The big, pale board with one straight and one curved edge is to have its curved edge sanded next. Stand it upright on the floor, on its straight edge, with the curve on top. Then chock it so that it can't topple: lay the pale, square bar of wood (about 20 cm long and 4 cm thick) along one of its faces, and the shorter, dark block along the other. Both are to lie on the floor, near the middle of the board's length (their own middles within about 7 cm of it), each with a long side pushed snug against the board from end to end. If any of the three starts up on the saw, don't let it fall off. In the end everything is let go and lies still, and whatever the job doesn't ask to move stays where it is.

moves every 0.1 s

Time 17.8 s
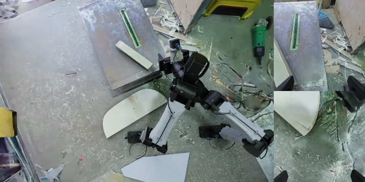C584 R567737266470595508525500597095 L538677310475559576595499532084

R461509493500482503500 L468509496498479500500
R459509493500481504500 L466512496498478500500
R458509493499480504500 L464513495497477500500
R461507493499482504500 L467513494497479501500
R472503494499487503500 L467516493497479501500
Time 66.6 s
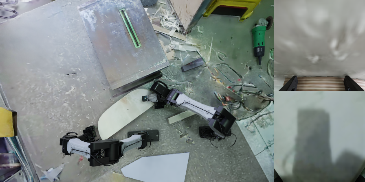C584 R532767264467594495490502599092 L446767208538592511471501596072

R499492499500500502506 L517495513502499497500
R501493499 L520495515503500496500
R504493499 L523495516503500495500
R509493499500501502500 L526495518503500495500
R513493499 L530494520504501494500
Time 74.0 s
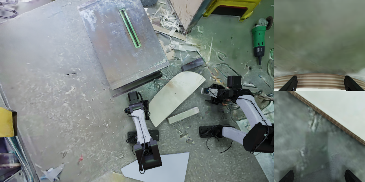C584 R619765270464593505520502598077 L524766244541591498501502600072

L505498503502500497500
L502498502
L501499502
hold
hold
hold
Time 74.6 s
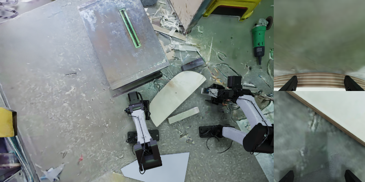C584 R619764270464593506520502598077 L525766244543590499500501600072

R505487498500500500514 L496493499
R511473497500500500512 L491486497
R513467498500500500506 L489483497
R510463500498504500506 L491467496501502501500
R506465497495507501506 L493457492499504504500
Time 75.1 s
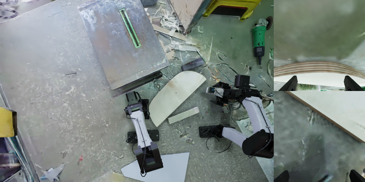C584 R623755270465593508523501597093 L525759247547588505499495600072

R502470496491514502500 L501457490500511506500
R499473497489520502500 L508464488500516508500
R497477498488524503500 L515474486501521509506
R496479499487527503500 L515477489503523510506
R496481500487528502500 L513478494506523511506
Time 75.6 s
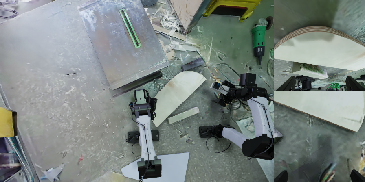C584 R623746270464593506545512589094 L534744248547588504521484597078

R496483501488528502500 L510479499508523511500
R497487501488528502500 L508484502509522512500
R498491502489528502500 L506488505511522513500
R499493503489528501500 L505493509512523514505
R500495504490528501500 L504497514513523514505
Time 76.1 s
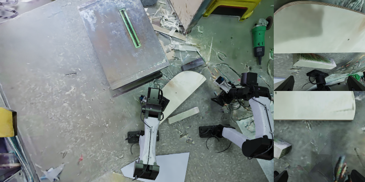C584 R623743269463593504570525567094 L545736249546589502548473583083

R500495504490528501500 L503502521514523514505
R500496505490529501500 L503506526516523514500
R501496505490529501500 L503507529518523513500
R501496506491528500500 L504506531519523513500
R502496506491528500500 L505505533520523512500
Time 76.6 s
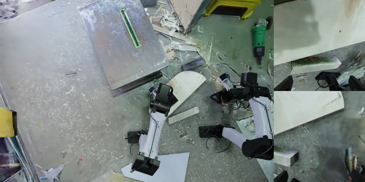C584 R623743269463593503587534536094 L553737255543590502571464561086

R502496506491528500500 L506504534520524512500
R502496506491528500500 L507502534521524512505
R503496506491529500500 L508500534522524512505
R503496507491529500500 L509498534522524512500
R503496507491529500500 L510498535522523511500
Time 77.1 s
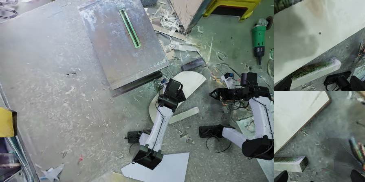C584 R623743269462592504593538502094 L562737262543590506586458530090

R504496507491529500500 L511497535522523511500
R504496507491528500500 L511497534522523511500
R504497507491528500500 L511496535523523511500
R504497507491529499500 L511496535523524511500
R504497507490529500500 L511497536523523511500
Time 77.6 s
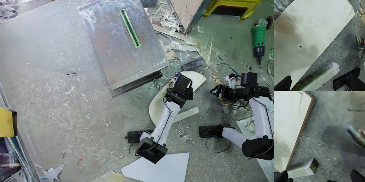C584 R623742268462592504587537468094 L571735269544589510590456495090

R505498507490529499500 L512498537523523510500
R505498507490529499500 L510503539522521510505
R505498507490529499500 L508508542521520510505
R506499507490529499500 L504516546520517509500
R506499507490529499500 L501523549519516509500
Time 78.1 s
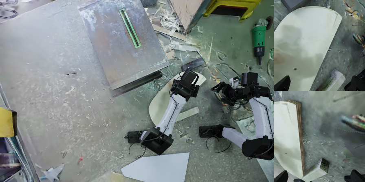C584 R624742268462592505571532437094 L579739278545588512585461465094

R506499507490527499500 L497528551517512508500
R506499507491526499500 L495529553516510507500
R506500507492522499500 L492524549515507506500
R506501507492521499500 L492524549515506506500
R505501507492521499500 L492525549514506505500
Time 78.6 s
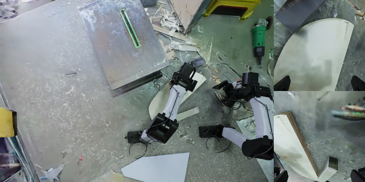C584 R624742268462592505550525417094 L581750289545588513581465453094

R505500507493519499500 L492524546513504505500
R505500507492522499500 L490524537511503506500
R505500507491524499500 L490521528510502506500
R505500506490527499500 L491519523510501505500
R506500506489528500500 L490521520509500506500
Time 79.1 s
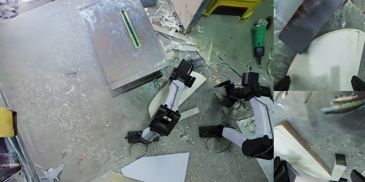C584 R624742268462592506527517405094 L582758296547587516578467447094

R506500506489528500500 L487523516507499506500
R506501506489529500500 L487524513506499507500
R505501506489529499500 L489522508505499507500
R505501506488529499500 L492522505505498508500
R505501506491521499500 L495522502505500508500
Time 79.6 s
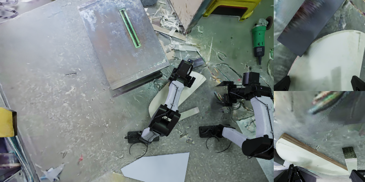C584 R625742268462592506495504400094 L582758297548586518578467447094

R505501506494514498500 L497522500504502508500
R505501505497508498500 L501522497504504508500
R505501505498505498500 L505522493503507507500
R505501505499503498500 L508522489502510507500
R505501505499502498500 L509521487501511507500
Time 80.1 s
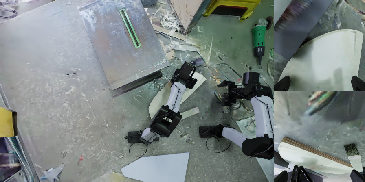C584 R625742269462592506487501401094 L586759295548586518576470442094

R505501505499502497500 L509521484501513507500
R505501505499502497500 L510521483500513507500
R505501505499502497500 L510521481500514507500
R505501505499501497500 L509521480500514507500
R505501505499501497500 L508521479499514507500
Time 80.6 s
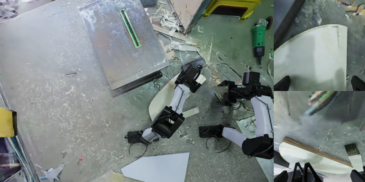C584 R625742269462592506487501401094 L593759289550585513566472431094

R504501504 L507521479499514507500
R504501503 L505521479499513507500
R504501503 L504521480499513507500
R505501503 L502521481498511507500
R505501503 L500520483498510508500
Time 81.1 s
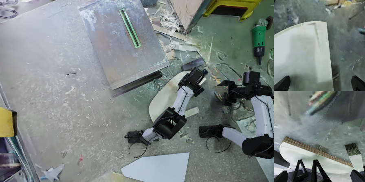C584 R625742269462592506486501401094 L598759284552585507556472422094

R505501503 L497520485498508508500
R504501503 L496521486498507508500
R504501503 L494521490498505508500
R503502502 L493521492499504508500
R503502501 L490518500499503508500
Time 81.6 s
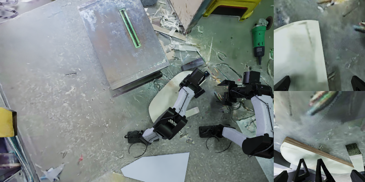C584 R625742270462592506486501401094 L599759282553585505553472420094

R503502501 L489515507498502508500
R503502501 L489504508498502508500
R503502501 L488495509499501508500
R503501501 L487490509501500507500
R502501501 L484488509503500507500
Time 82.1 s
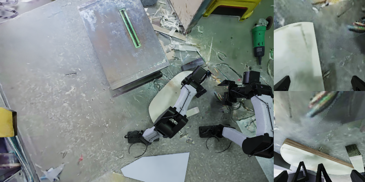C584 R626742269463593506486500401094 L600756281552585499551468420094

R502500502 L482489509504500507500
L482489510505500507500
L483486512506500505500
L484483513507500504500
L485482513508500504500
